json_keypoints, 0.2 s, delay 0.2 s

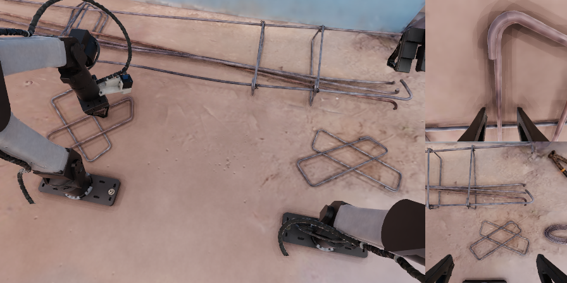R 275 -356 327, 48 0 -88, 1 -100 0, 93. L 225 335 19, -2 1 -100, -77 -64 1, 37. Camera -100 -58 713, 38 7 -92, 19 -98 0
{"right": {"points": [217.6, -355.6, 433.0, 274.0, -299.0, 327.2, 275.1, -412.1, 327.7]}, "left": {"points": [227.1, 334.8, 138.6, 203.0, 317.2, 19.0, 246.5, 353.5, 18.3]}}

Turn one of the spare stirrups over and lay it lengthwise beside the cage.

{"left": {"points": [228.4, 334.8, 138.6, 205.5, 317.2, 18.8, 248.2, 353.3, 18.4]}}
